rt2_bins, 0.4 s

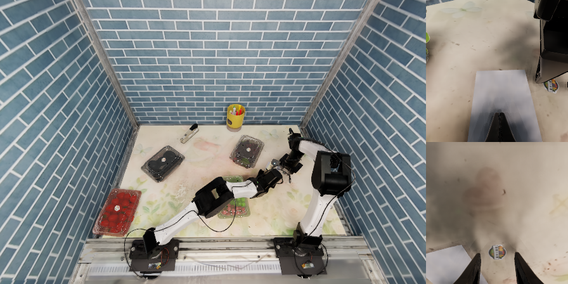R 364 -352 20, -1 0 -100, -76 -65 0, 36. L 360 -263 14, 72 -47 -50, -54 -84 1, 0. Camera -123 68 874, 63 -2 -77, -1 -100 1

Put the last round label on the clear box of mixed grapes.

0 128 128 128 129 127 128 152 128 128 128 128 128 128 255
